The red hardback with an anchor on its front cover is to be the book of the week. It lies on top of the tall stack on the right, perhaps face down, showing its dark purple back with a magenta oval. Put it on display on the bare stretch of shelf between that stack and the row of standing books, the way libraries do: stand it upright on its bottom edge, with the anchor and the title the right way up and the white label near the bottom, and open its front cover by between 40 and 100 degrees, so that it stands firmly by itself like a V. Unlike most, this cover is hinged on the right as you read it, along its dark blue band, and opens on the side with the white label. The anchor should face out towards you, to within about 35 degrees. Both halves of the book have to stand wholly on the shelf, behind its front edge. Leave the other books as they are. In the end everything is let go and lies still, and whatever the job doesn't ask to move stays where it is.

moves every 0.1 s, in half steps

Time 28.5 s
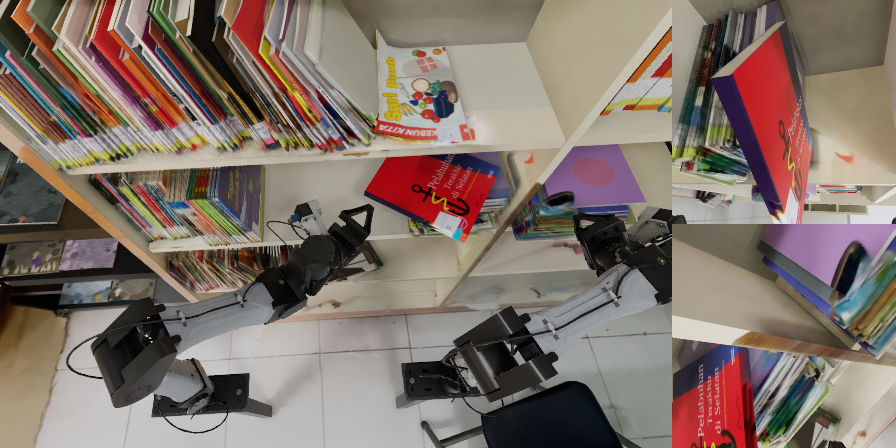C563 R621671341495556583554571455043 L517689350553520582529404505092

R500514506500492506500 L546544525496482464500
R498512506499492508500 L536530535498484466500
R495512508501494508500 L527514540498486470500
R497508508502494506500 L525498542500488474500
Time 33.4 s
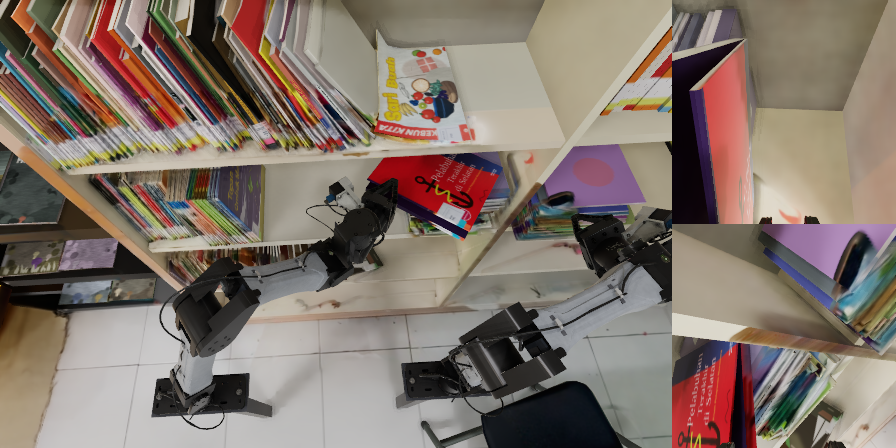C563 R621673342491556583553573457043 L533686372546505589502400504016

L480506469
L465510452498502506500
L458506441
L463494451
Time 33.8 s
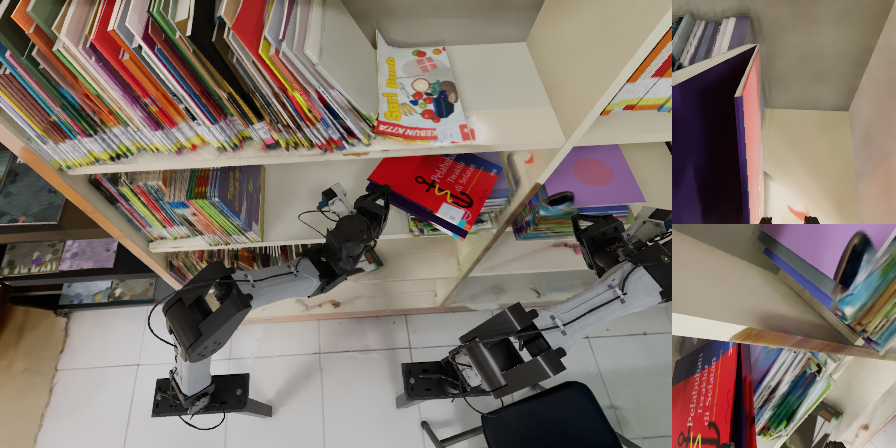C563 R621673342491556583553573457043 L529688368546507589504400505016

L476498468500500502534
L485514481498500502534
L495520492498502504516
L498522500
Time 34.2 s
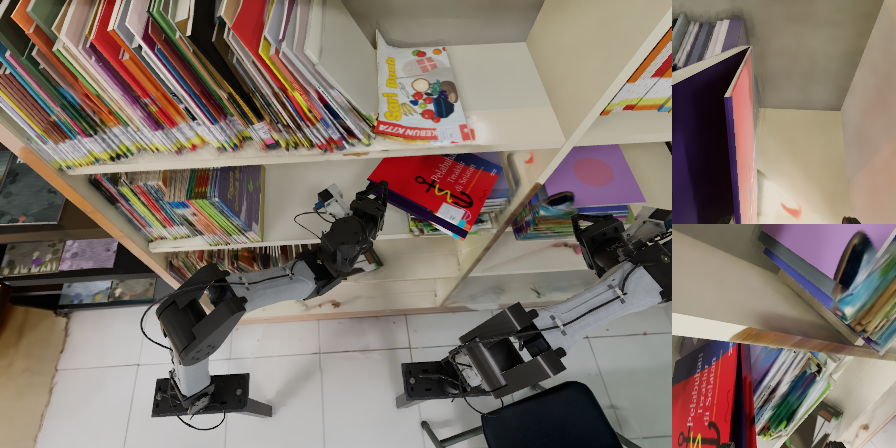C563 R621673342491556583553573457043 L528687367546505589503400504049

L504526502
L504526502
L508524507
L509518511
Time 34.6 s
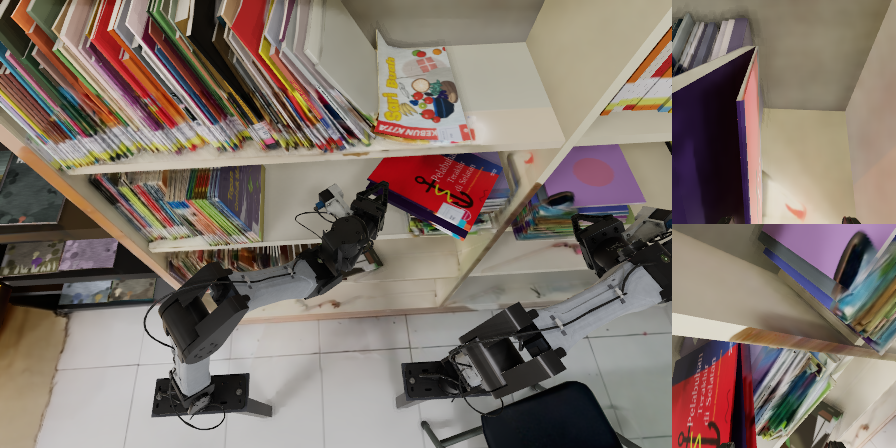C563 R621673342491556583553573457043 L528688368546506588503400505049

L511514513
L509518513
L508520507
L504522500498500506500
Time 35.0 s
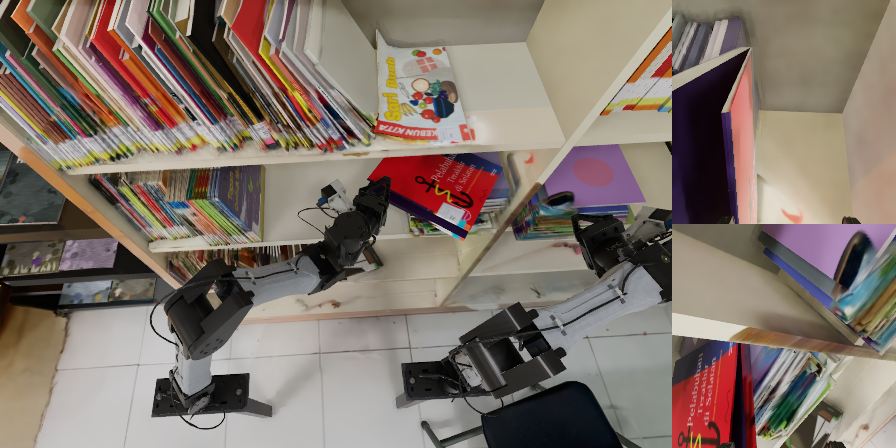C563 R621673342491556583553573457043 L529688370546505588502400504049

L504520498498500506500
L502520498498500506500
L502520496498500506500
L502520496498500506500
L502518496
L502516496
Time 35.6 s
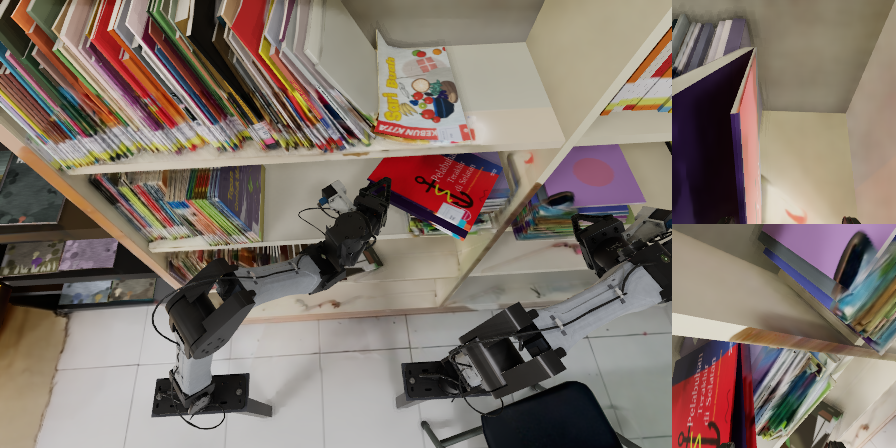C563 R621673342491556583553573457043 L530689371546506588503400505049

L500512496
L500508496
L500508498
L498508498
L498506498
L498506498
L498506498
L498506498
L498506498
L498504500
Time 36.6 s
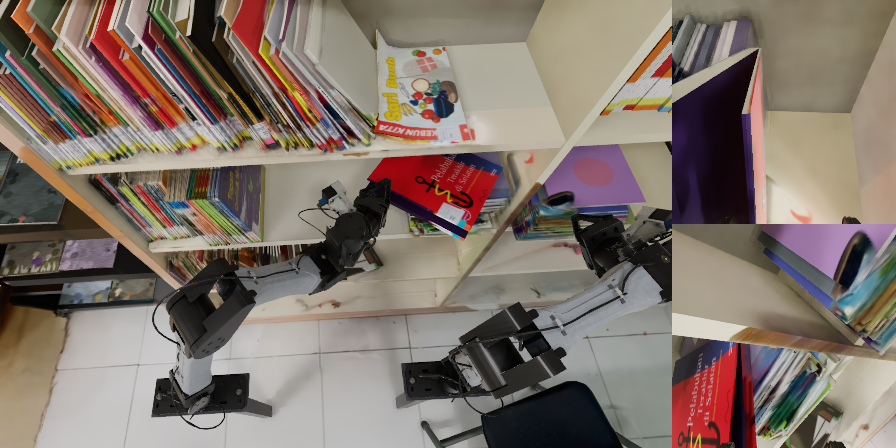C563 R621673342491556583553573457043 L529690371546507588505400505049

hold
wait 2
L505500508
L511500517
L520500529496502500500
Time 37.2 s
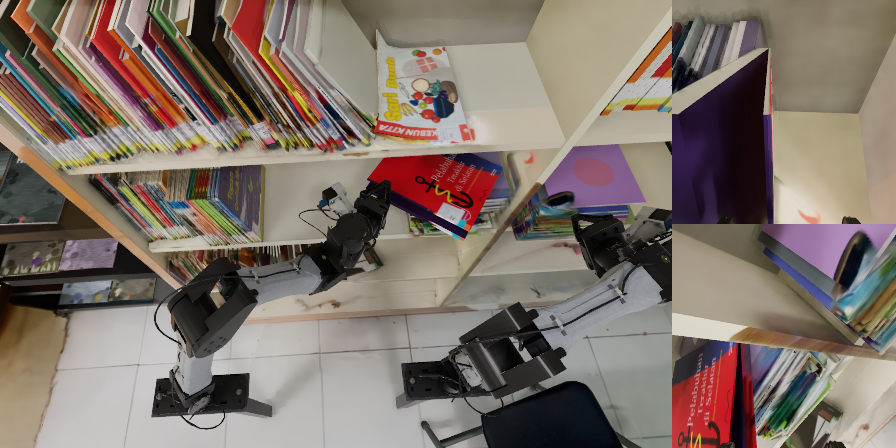C563 R621673342491556583553573457043 L530693371546510588507401507049

L527490542496504500500
L531474552494504498486
L528470554494504498486
L523468540496504494493
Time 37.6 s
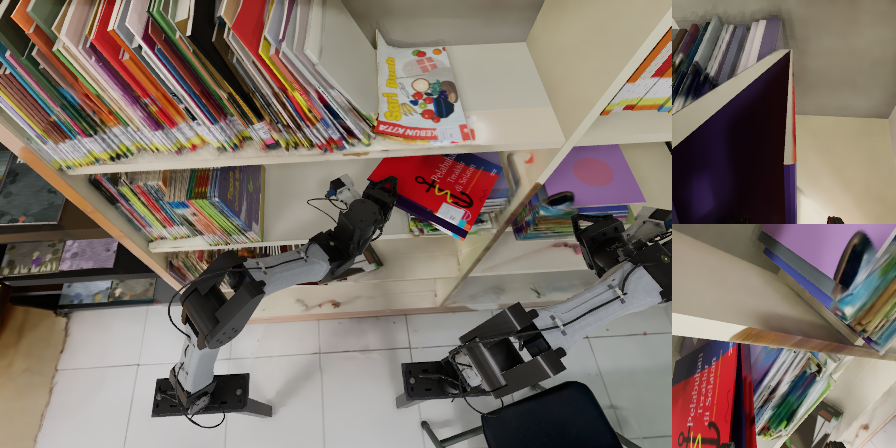C563 R621673342491556583553573457043 L533695377546518587513402513036

L522470534497504492488
L520474531497504492488
L518474533497504492494
L514474531497502492500
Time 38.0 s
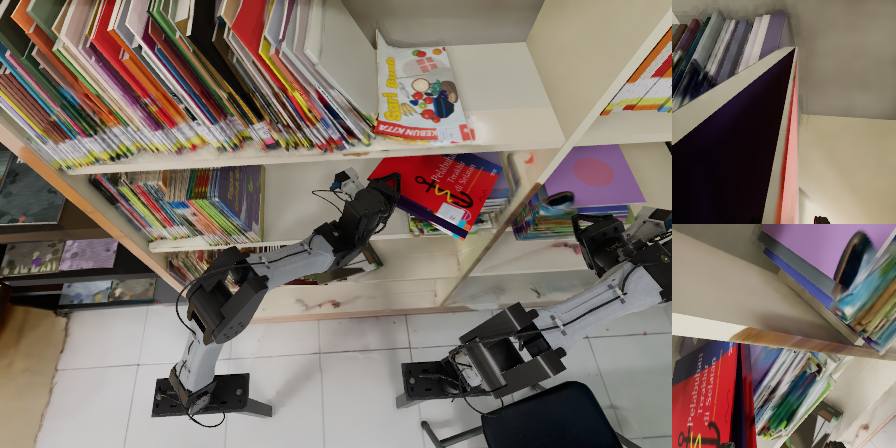C563 R621673342491556583553573457043 L536696380547522585516403516025

L512472525499502492500
L512470525501502490500
L512472525501502492500
L512476529499502492500
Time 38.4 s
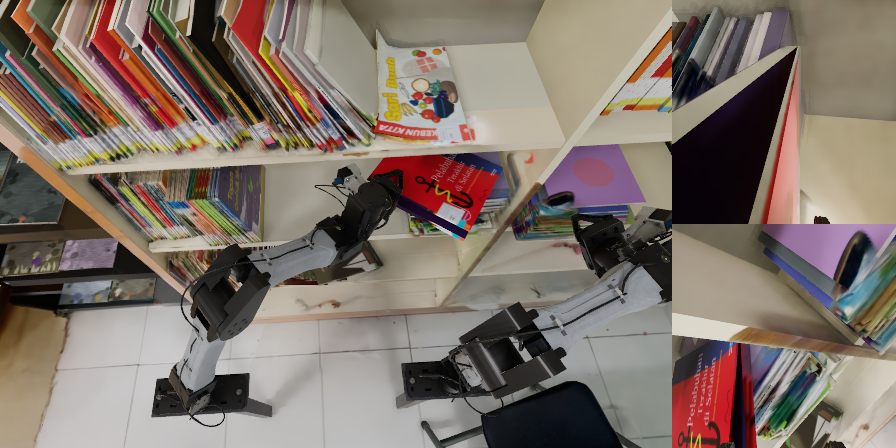C563 R621673342491556583553573457043 L537696383548524584517403518025

L510474527499502492500
L509472521501500492500
L505470516501500490500
L505470512503500490500
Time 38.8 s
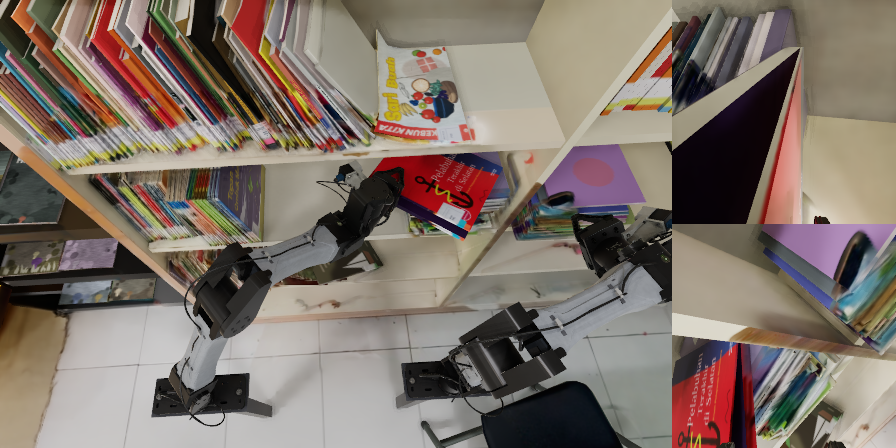C563 R621673342491556583553573457043 L538696384548525584517403519025

L505472512503500490500
L503474512503500490500
L501478510503500492500
L499486508
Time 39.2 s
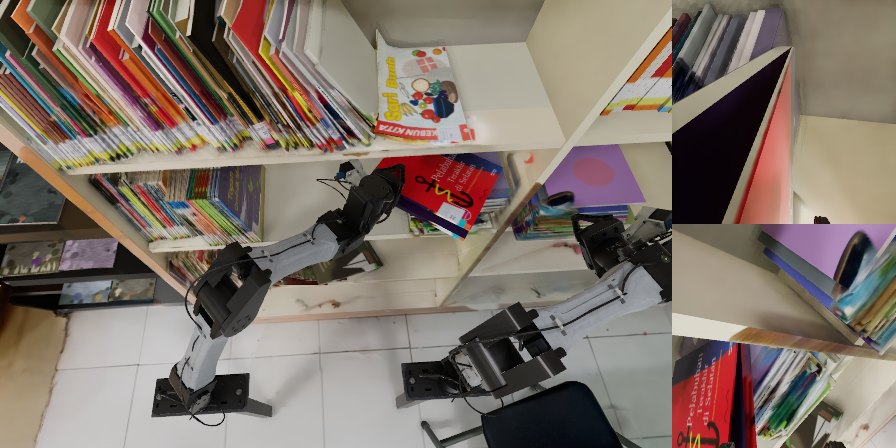C563 R621673342491556583553573457043 L538694385549524584515403519025

L502488506
L502490504
L502494502
hold
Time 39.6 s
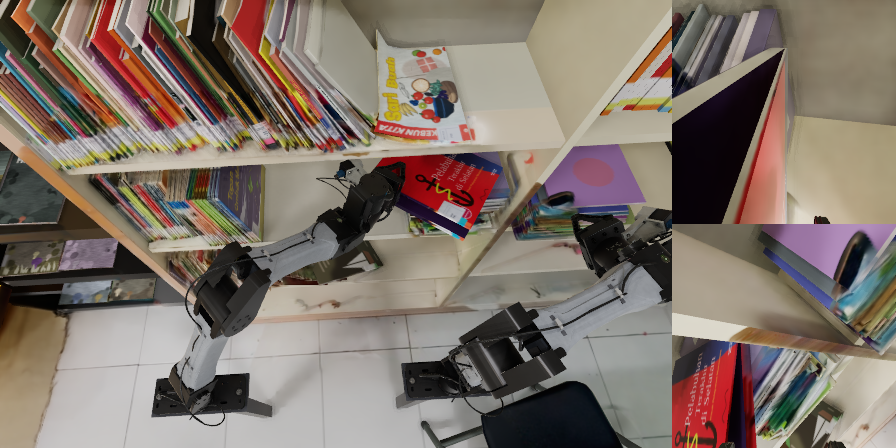C563 R621673342491556583553573457043 L539693385549523584514403518025

hold
L500500500500500500475
L500500500500500500475
L500498500500500500494
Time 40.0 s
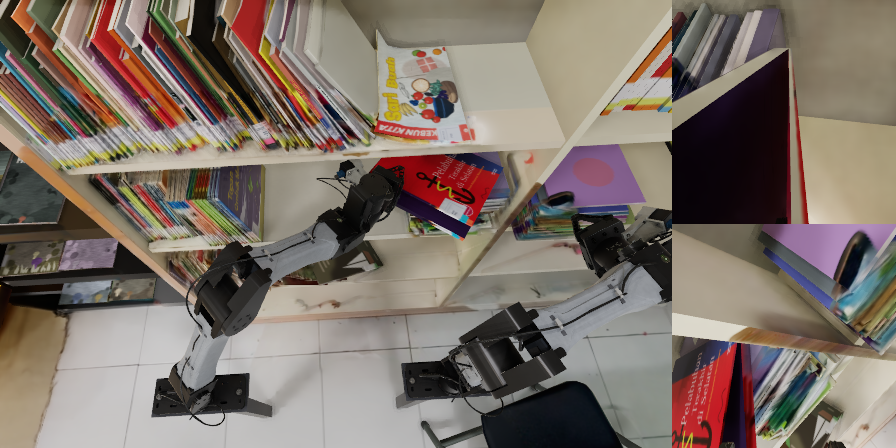C563 R621673342491556583553573457043 L539693386549523584514403519003

L500494500
L500494500
L500494498
L495486490506506498498
L491478479512512497498
L488470463520522495498
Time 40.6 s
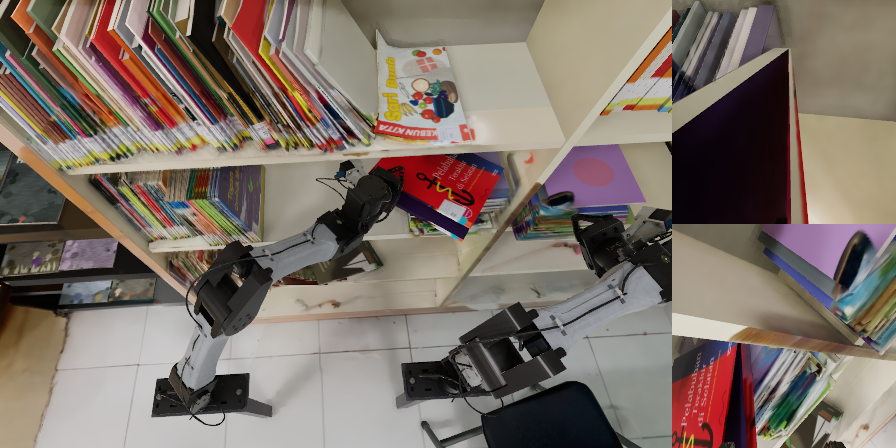C563 R621673342491556583553573457043 L539694385552520583513402515003

L485456449526530494498
L486440435528536494498
L491422423532542496498
L500414416532546494498
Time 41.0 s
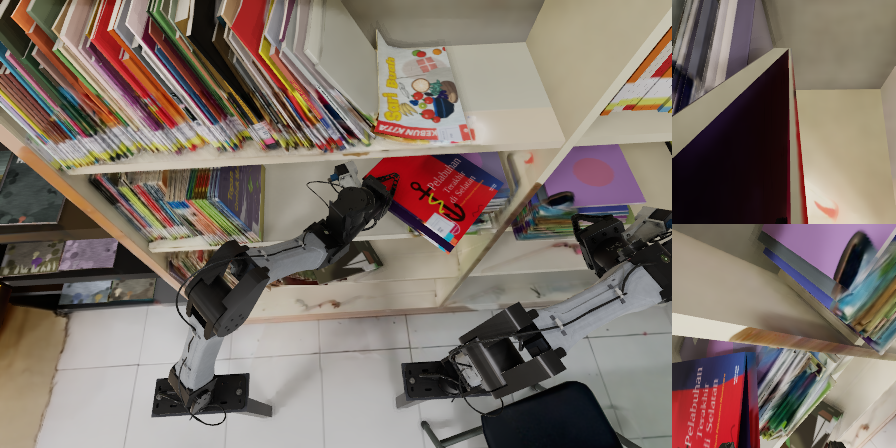C563 R621673342491556583553573457043 L536694381563509577512401502003

L506410410533550492498
L509414404533552490498
L509420396533554490498
L508430386530554494498
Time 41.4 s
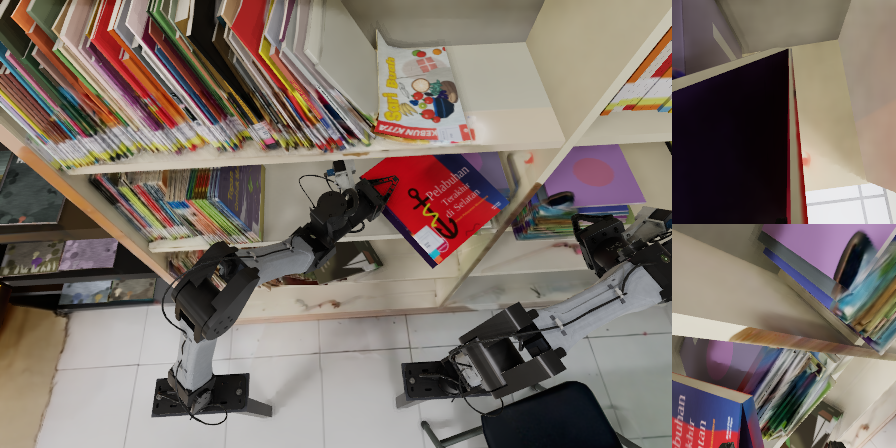C563 R621673342491556583553573457043 L535688374576497565509402484003

L509432374530554496498
L501428366532550494498
L493420363535546492498
L492420383529538492498
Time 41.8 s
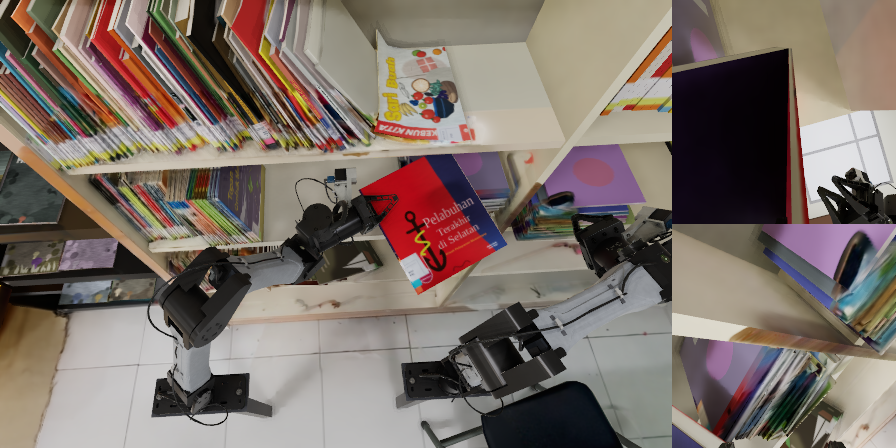C563 R621673342491556583553573457043 L534687361587492549508405470003

L486416385529530490498
L478410380531526488498
L478408388529522486498
L474402384531518486498
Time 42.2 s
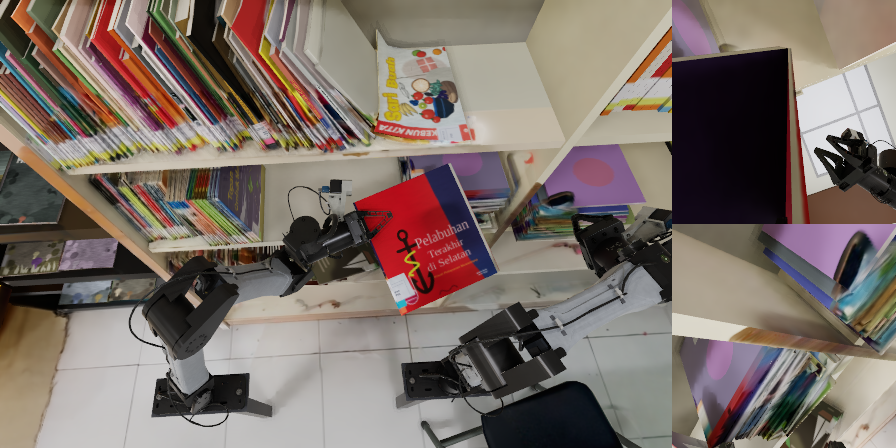C563 R621673342491556583553573457043 L530687351591491541509408461003

L468398380535516486498
L475396400531514484498
L480390416529512480498
L468384414535506480498
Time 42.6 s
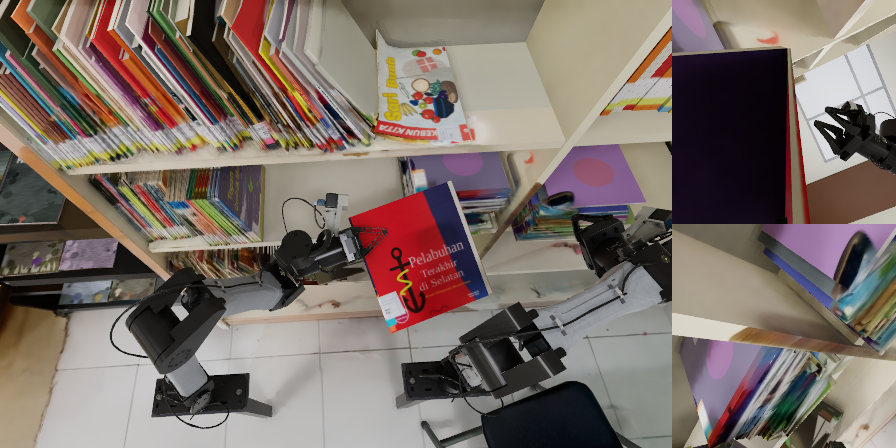C563 R621673342491556583553573457043 L527688342592493538511411456003

L467382422534506478498
L458374413542502479498
L467376432538500477497
L464374435538498477498
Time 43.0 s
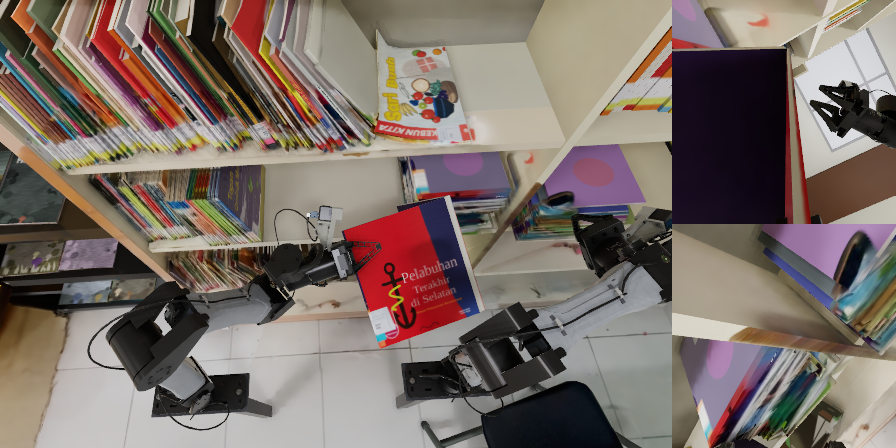C563 R621673342491556583553573457043 L524687334593494535513414450003

L452372433544492479497
L454376443540492479497
L440374436548486479497
L448378446544486477497
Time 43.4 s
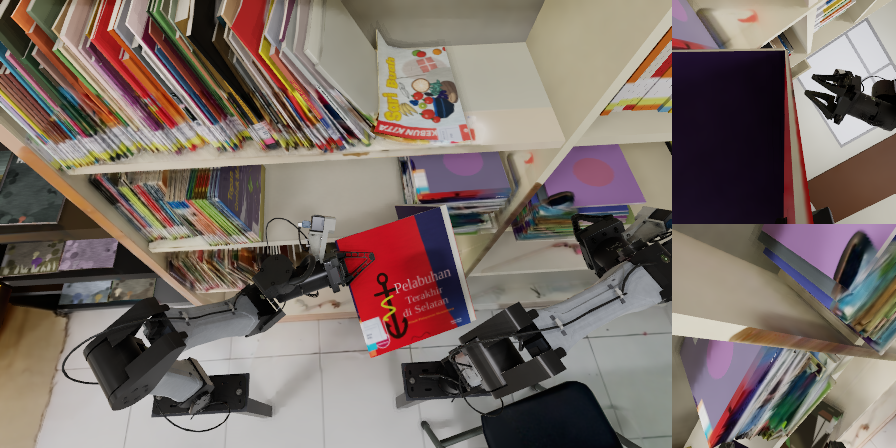C563 R621673342491556583553573457043 L519685328593494536516419444003

L436380441549480481497
L434380443551476483497
L437384448549476483497
L441384458549476481497
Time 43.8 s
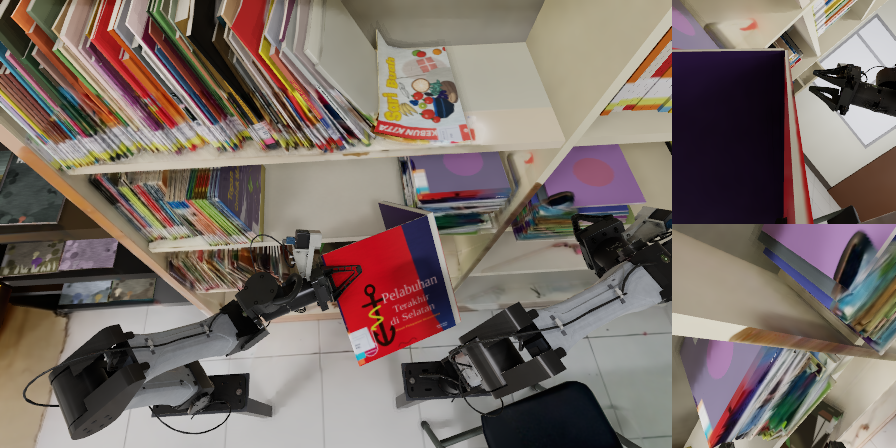C563 R621673342491556583553573457043 L513683321591494541525427436003

L442386464545476481497
L444390466543478483497
L448394468541480483497
L456396473539484481497
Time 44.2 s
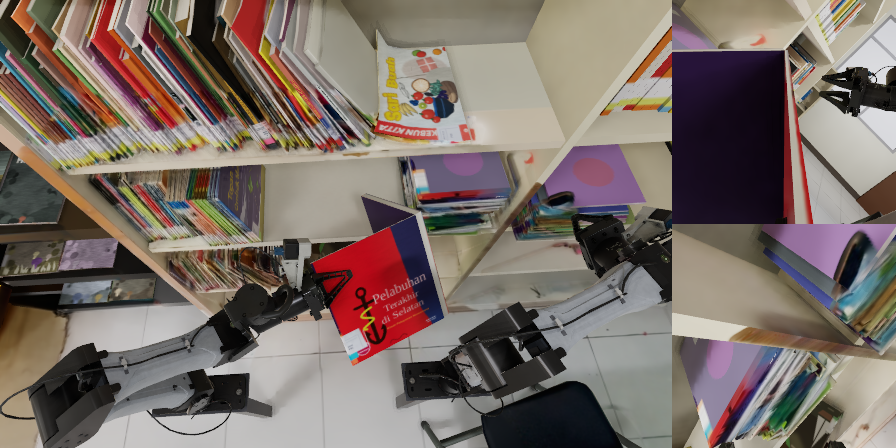C563 R621673342491556583553573457043 L508681319588495548533434432003

L458396473538486479497
L460398473536488478497
L460400471535488480497
L460402471535490480497
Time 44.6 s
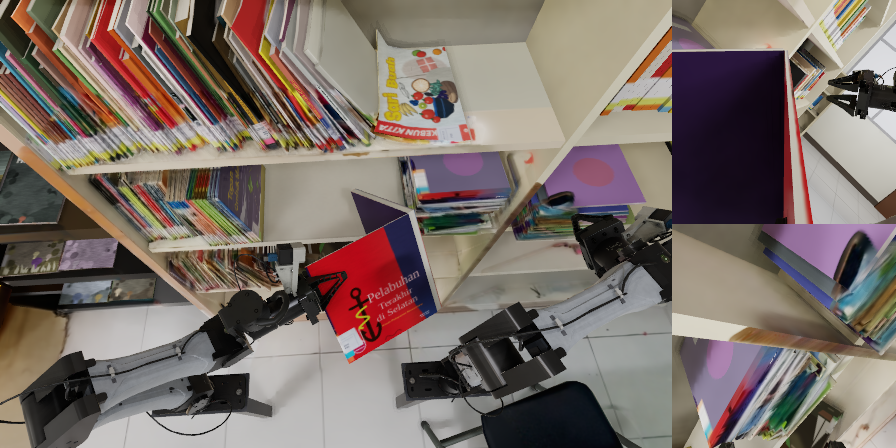C563 R621673342491556583553573457043 L506680318585495552538439431003

L462402471533490480497
L466402476532492478497
L471404478530494476497
L473404478528496476497
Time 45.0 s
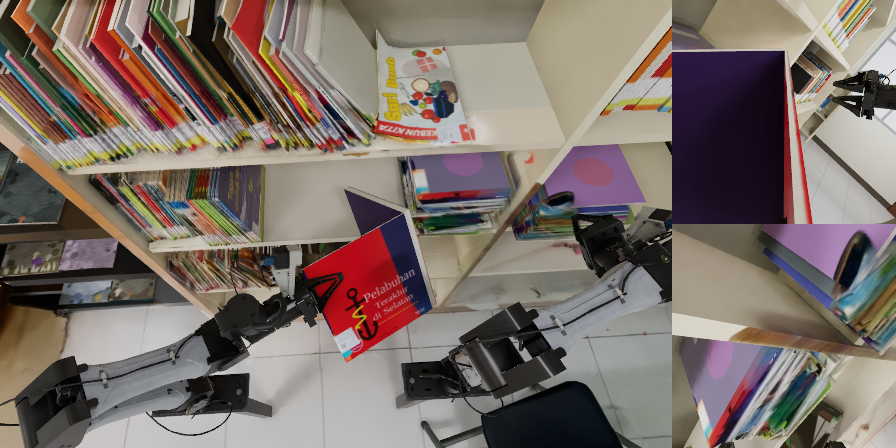C563 R621673342491556583553573457043 L504680317584495554541441430003

L475406478528498476497
L476404476528500476497
L477410478524500476497
L481428485519500481497
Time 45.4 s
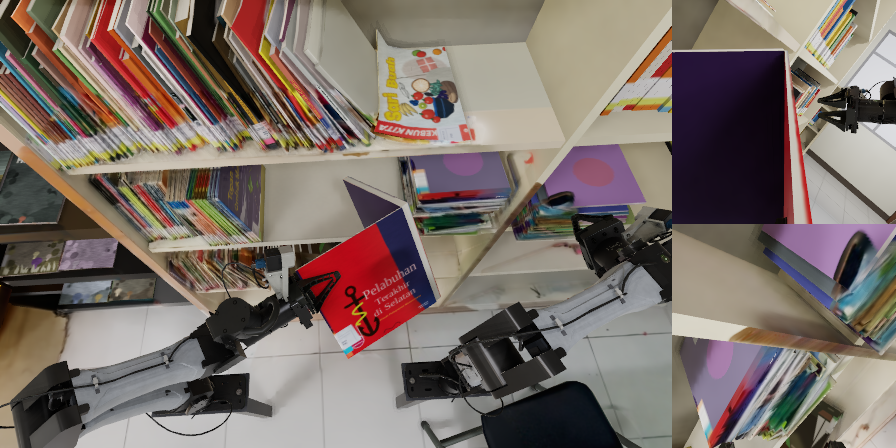C563 R621673342491556583553573457043 L502672315583484553537445426003

L489456491511500489497
L496484498
hold
hold
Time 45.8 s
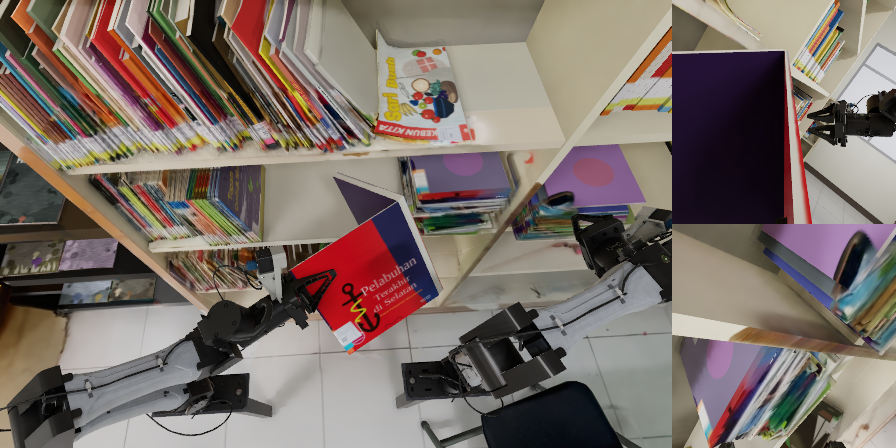C563 R621673342491556583553573457043 L501668315582480554536446424003

L502496500
L502494500
L502494500
L502494500
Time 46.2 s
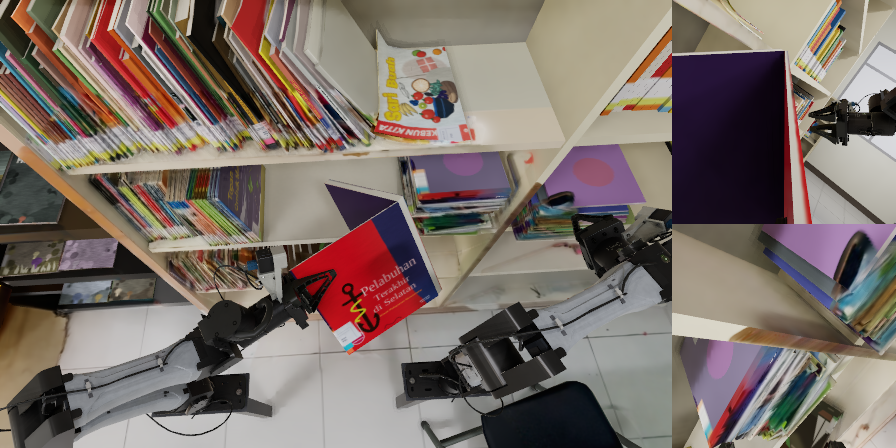C563 R621673342491556583553573457043 L501669315582480554537446424003

L502492500
L502492500
L502492500
L502492500
L500494502506500502497
L498498504509498509497
L496502506517494517497
L493506508524492526497
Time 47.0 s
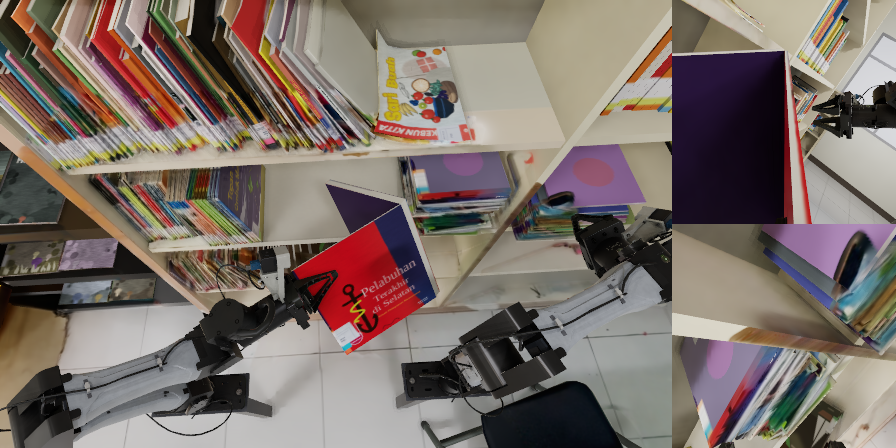C563 R621673342491556583553573457043 L502670315583485553540450423003

L487504517530490528497
L482498527536488527497
L481494545538486525497
L482498557540486527497
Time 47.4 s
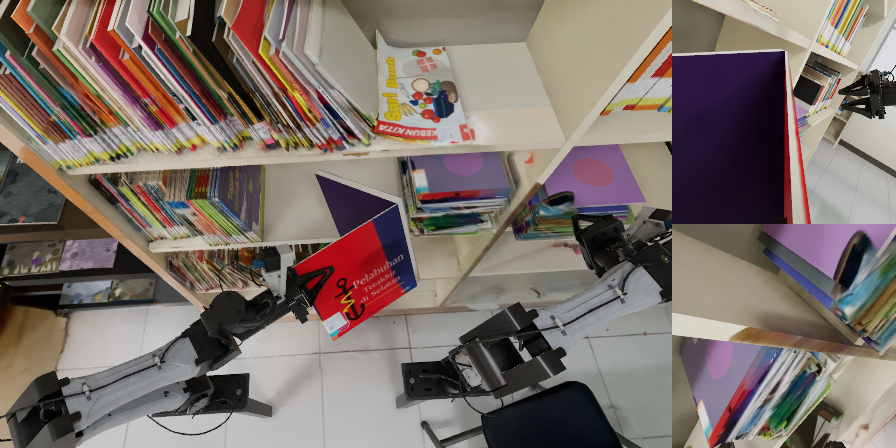C563 R621673342491556583553573457043 L499672320582489556549464421003

L491508574534486526497
L498524582528488526497
L501530570522492524497
L503530568517496521497
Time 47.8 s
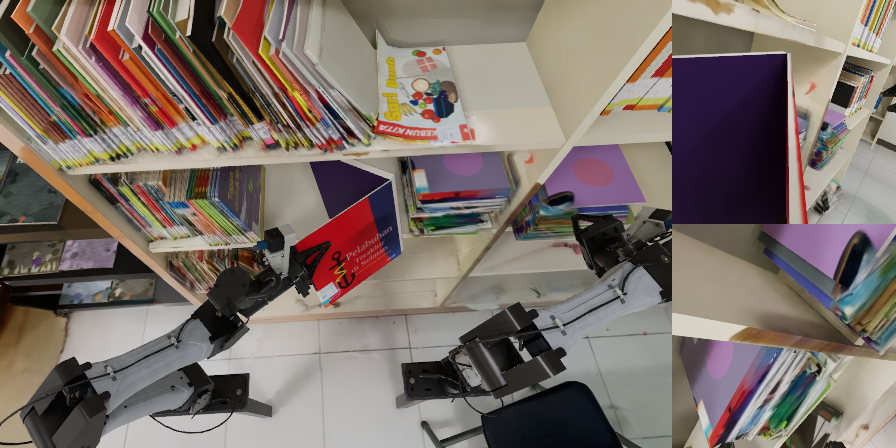C563 R621673342491556583553573457043 L497674333578490561558477422003

L505526571515496517498
L506514561515498513498
L506512565515498513498
L503512572515496511498
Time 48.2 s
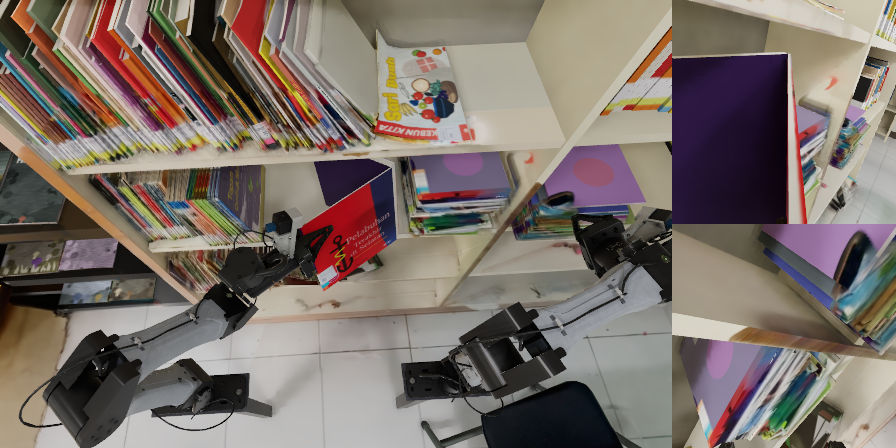C563 R621673342491556583553573457043 L499677344578492563560481423003

L504510562513496511498
L502516564513496511498
L501518570511496511498
L503522576511498513498
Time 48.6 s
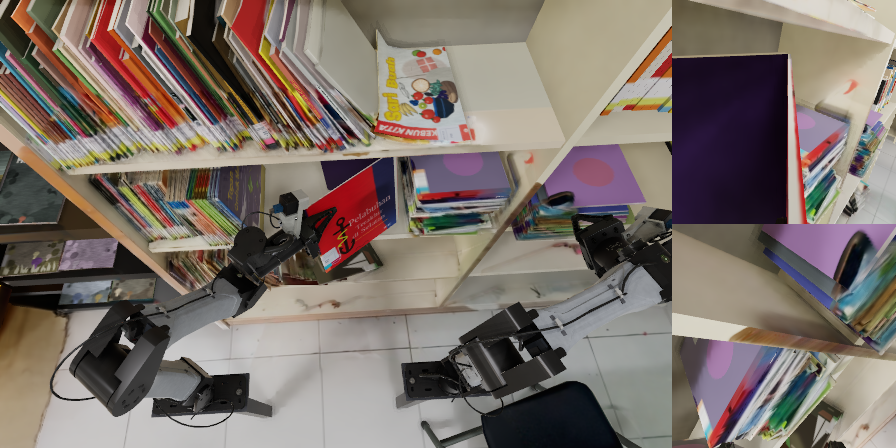C563 R621673342491556583553573457043 L500679355577492564562483423003

L501522574511498513498
L499524568513498511498
L500524564513500511498
L500526552513502511498
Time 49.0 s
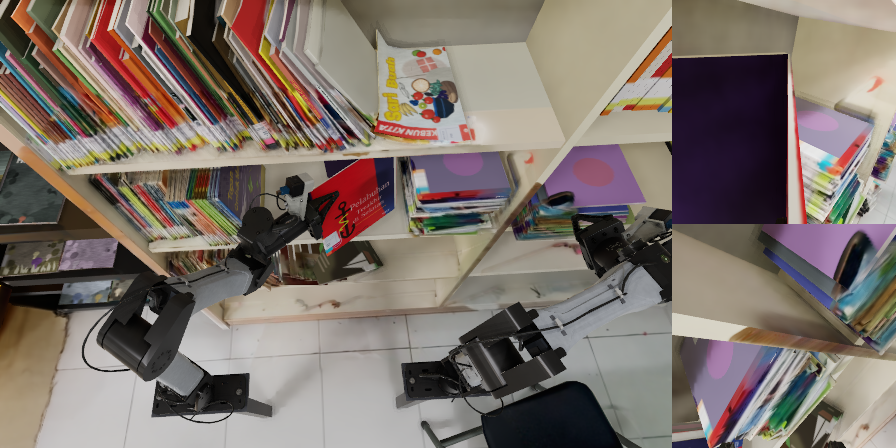C563 R621673342491556583553573457043 L501682367577493564562485423003

L499528540513502511498
L498532532513504511498
L496536528513506511498
L494538530513510513498
